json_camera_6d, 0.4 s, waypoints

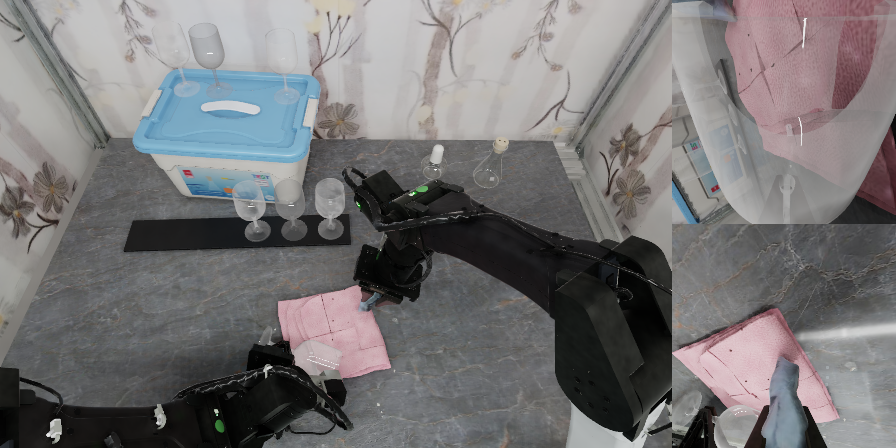R 61 125 701, -25 61 75, 94 34 3, 21. L -88 207 685, 15 -29 94, -18 93 32, 7. Camera 712, -1 -58 -81
{"right": {"position": [0.061, 0.125, 0.701], "rotation": [0.236, -0.715, 0.658, 0.940, 0.340, 0.033], "gripper": 0.021}, "left": {"position": [-0.088, 0.207, 0.685], "rotation": [0.972, 0.217, -0.085, -0.181, 0.931, 0.318], "gripper": 0.007}}

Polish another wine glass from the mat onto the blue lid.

{"right": {"position": [0.064, 0.137, 0.713], "rotation": [0.225, -0.683, 0.695, 0.948, 0.318, 0.006], "gripper": 0.000}, "left": {"position": [-0.093, 0.192, 0.714], "rotation": [0.981, 0.185, 0.053, -0.192, 0.934, 0.303], "gripper": 0.000}}
